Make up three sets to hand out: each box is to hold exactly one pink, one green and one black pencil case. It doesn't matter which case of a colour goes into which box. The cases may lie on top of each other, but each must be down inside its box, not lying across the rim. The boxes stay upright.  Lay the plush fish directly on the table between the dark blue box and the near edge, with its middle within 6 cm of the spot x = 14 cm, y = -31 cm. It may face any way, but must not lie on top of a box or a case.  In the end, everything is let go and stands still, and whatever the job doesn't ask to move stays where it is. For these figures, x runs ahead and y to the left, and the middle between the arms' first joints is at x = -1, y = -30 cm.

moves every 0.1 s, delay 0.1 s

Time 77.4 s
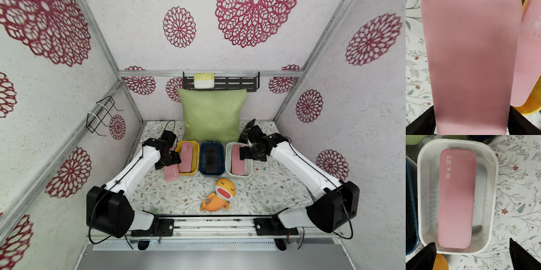C550 R562661344502595530600500494085 L451668335496598519595498531076

R557487471500490501500 L569497525501509501490
R540490476500489501500 L570497526501509502490
R527492480500489502500 L570497526501510502490
R510493486501490503500 L569499525501510502490
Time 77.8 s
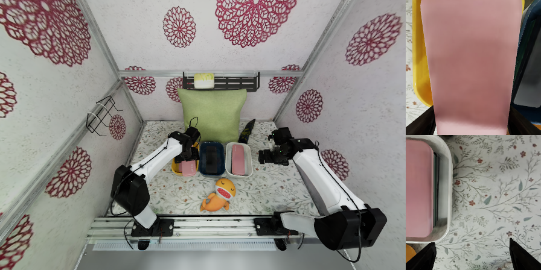C550 R586658336504596529600497494085 L479668343500598518599497514076

R499494490501492503500 L567500523501511502490
R495494493502494504500 L556505519501509503490
R495494494503496504500 L546509516500508503490
R495494494503496504500 L532513513500504503490
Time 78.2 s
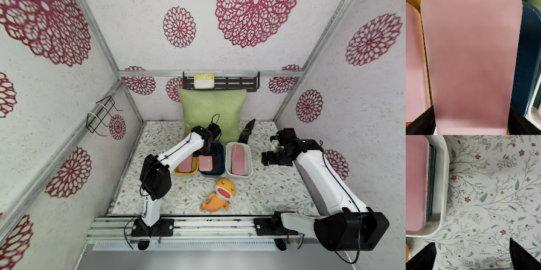C550 R588658335504596528600496499085 L501668350504598520600496501076

R495494494503497504500 L525516513501502503490
R496494496503498503500 L517521512502500502490
R498496498 L513525511
L508528510503498501490
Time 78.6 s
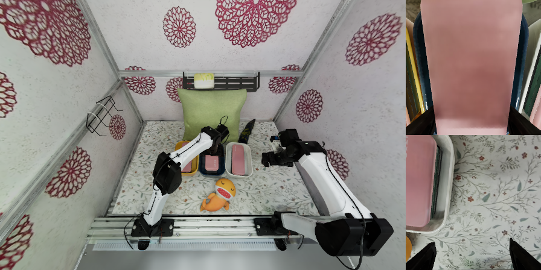C550 R587656333500595530600499502085 L511674353504598519600497496076

L506533508503498501490
L500535504501498502490
L498530502500499503490
L500520504
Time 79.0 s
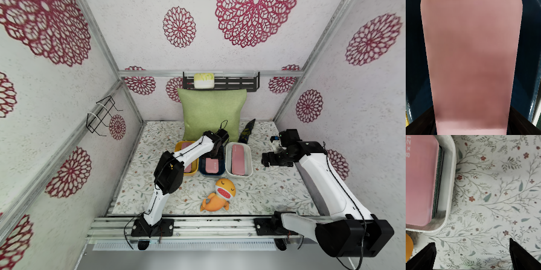C550 R587656333499595530600500503085 L511682353503598518600498496076

L501512505
L501509506
L500509504
L499509504
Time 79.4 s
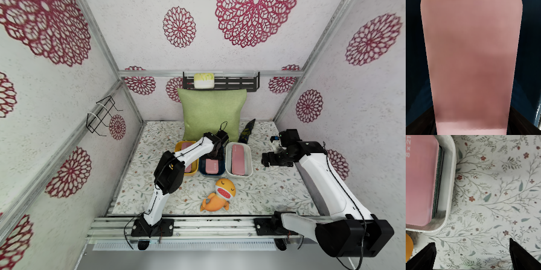C550 R587656333499595530600500503085 L511684353503598518600498496076

L499509503
L499508503
L499505502
hold
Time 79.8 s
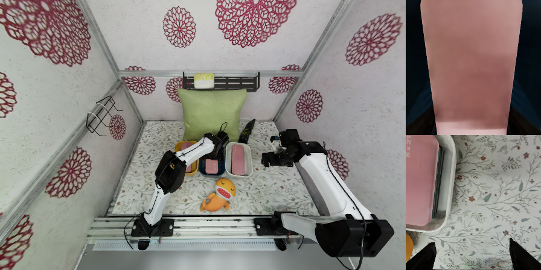C550 R587656333499595530600500503085 L511686354501598518600500496076

hold
hold
hold
hold
L501499500500500500514
